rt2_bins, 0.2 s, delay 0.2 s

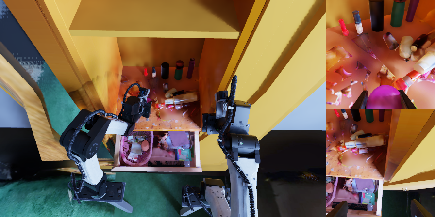R 245 -220 276, 74 10 -67, 13 -99 0, 75. L 428 62 88, 85 -32 -42, -35 -94 0, 36. Camera -127 -37 895, 54 2 -84, 5 -100 2

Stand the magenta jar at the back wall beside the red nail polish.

0 128 128 128 128 128 128 51 149 137 129 128 129 143 196
